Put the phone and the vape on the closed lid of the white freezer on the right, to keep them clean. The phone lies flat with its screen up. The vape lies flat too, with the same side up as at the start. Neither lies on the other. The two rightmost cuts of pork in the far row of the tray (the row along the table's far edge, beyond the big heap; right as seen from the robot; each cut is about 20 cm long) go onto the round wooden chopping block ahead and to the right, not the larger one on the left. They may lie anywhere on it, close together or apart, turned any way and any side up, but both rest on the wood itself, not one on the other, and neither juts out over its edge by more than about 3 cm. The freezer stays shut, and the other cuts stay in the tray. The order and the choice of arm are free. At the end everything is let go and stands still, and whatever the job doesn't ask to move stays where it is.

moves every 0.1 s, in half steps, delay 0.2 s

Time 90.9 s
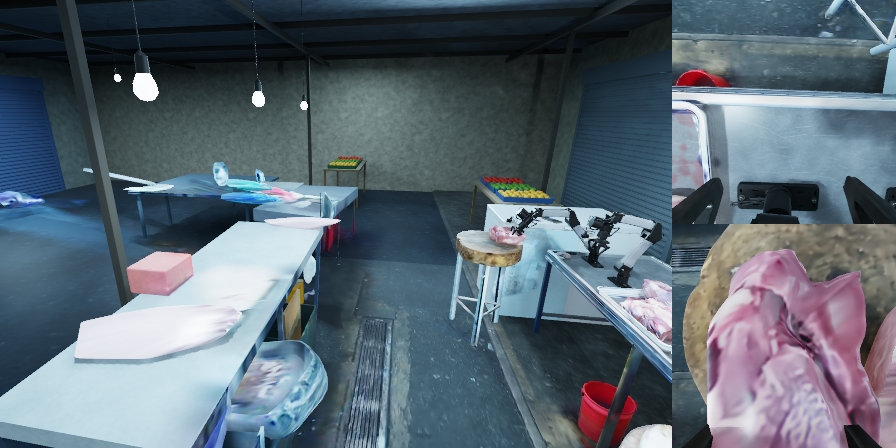C517 R841728891442580516524499597060 L919713773475597504515500599091

R448458516504498528490
R452456516504498528490
R455454513504498526490
R457450511504498528490
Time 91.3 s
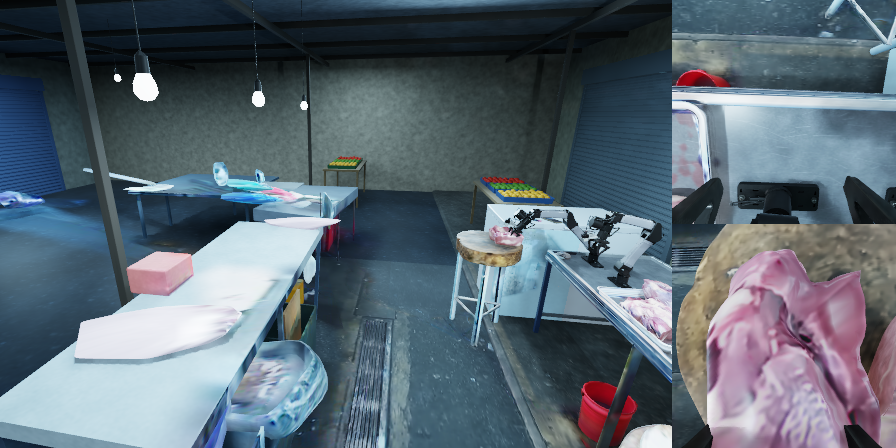C517 R839730892442580516524499597060 L919713773475597504515500599091

R459448508504498528490
R460448506504498528490
R460448506504498528490
R461448508504498528490
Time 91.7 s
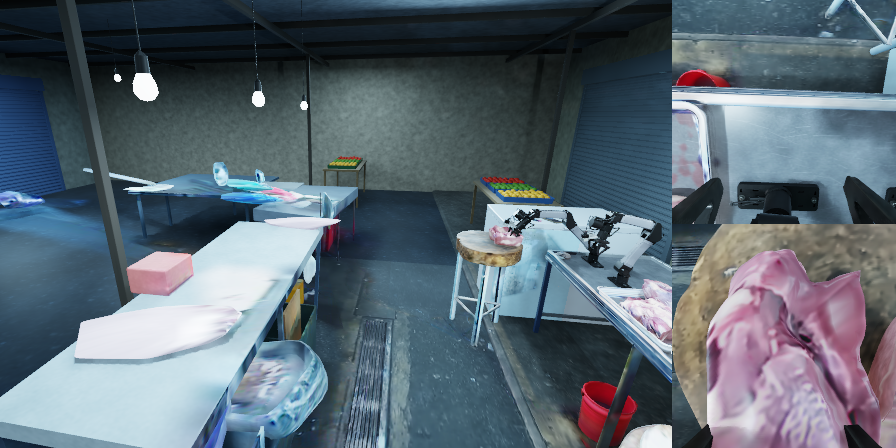C517 R839730893442580516524499597060 L919713773475597504515500599091

R461448508504498528490
R463450510506500525490
R465452510506500523490
R471458509505500521490
